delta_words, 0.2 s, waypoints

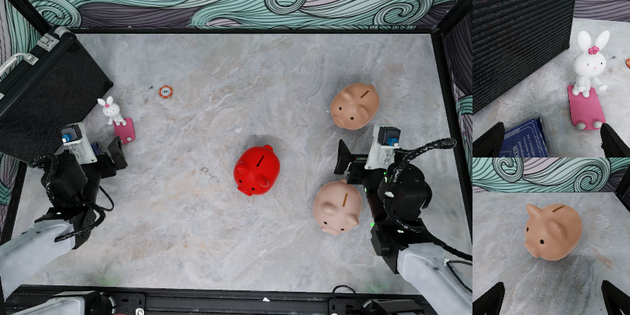R 274 656 226, 3 44 90, 100 0 -3, 97. L -360 702 244, -19 51 84, 98 0 22, 98. Camera 758, -2 96 29, 100 2 0

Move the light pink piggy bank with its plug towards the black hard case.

R left 22 up 34 near 59 tipnear 12 cw 8 tipleft 3
